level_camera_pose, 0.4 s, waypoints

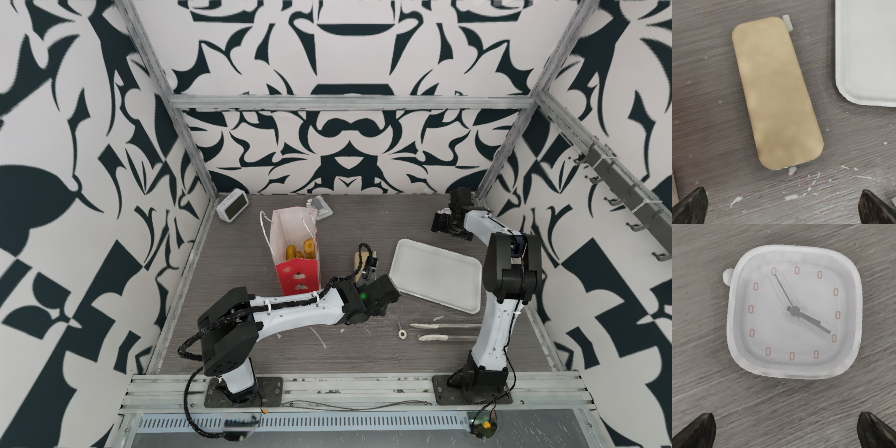R 428 828 645, 19 86 46, 94 -2 -34, 91. L 88 766 365, 17 78 60, 96 1 -29, 91. Camera 882, 1 78 63, 100 -1 0
R607707411519586546594498466091 L522692341517578560596501471091

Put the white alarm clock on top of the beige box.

R609705414521584550593500463091 L504684316534589530563502423092
